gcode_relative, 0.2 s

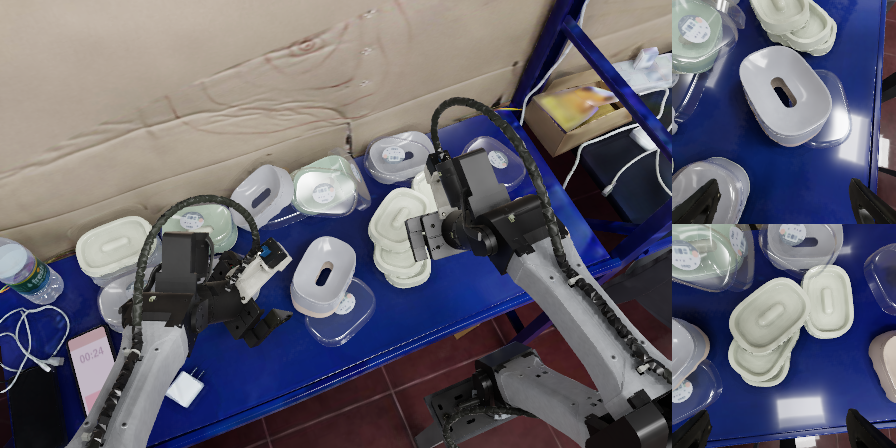R 247 -249 171, 46 -4 -88, -9 -100 0, 92. L 265 35 125, 15 -64 -75, -97 -25 2, 93. Camera -41 45 922, 42 -17 -89, -38 -93 0

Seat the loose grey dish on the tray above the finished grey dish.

T1 G91 G1 X0.0 Y0.0 Z0.0 A0.0 B0.0 C0.0 S93.2
T2 G91 G1 X-6.2 Y-7.4 Z-8.3 A0.1 B0.3 C0.2 S93.2
